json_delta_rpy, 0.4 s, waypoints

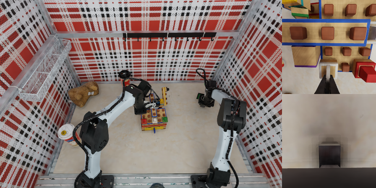R 506 -408 19, 32 -11 -94, -33 -95 0, 32. L 367 50 157, 24 -17 -95, -97 -7 -24, 5. Camera -122 57 899, 64 0 -77, -1 -100 -1

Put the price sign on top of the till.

{"right": {"grip": 0.19}, "left": {"position": {"x": -3.0, "y": 8.3, "z": -26.4}, "rotation": {"roll": 2.4, "pitch": 2.9, "yaw": 1.1}, "grip": 0.00}}
